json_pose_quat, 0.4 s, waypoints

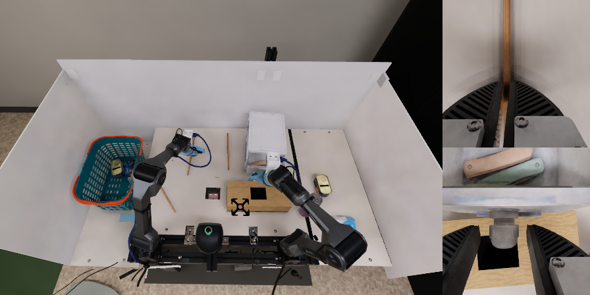R 246 -192 306, 44 1 -90, -7 -100 -4, 48. L 457 160 161, 36 -3 -93, -6 -100 0, 6. Camera -193 -8 1178, 56 1 -83, 1 -100 0
{"right": {"position": [0.246, -0.192, 0.306], "rotation": [0.013, -0.973, 0.041, -0.227], "gripper": 0.048}, "left": {"position": [0.457, 0.160, 0.161], "rotation": [0.008, 0.983, -0.030, 0.182], "gripper": 0.006}}

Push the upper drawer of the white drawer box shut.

{"right": {"gripper": 0.050}, "left": {"position": [0.452, 0.162, 0.208], "rotation": [0.005, 0.985, -0.031, 0.172], "gripper": 0.000}}
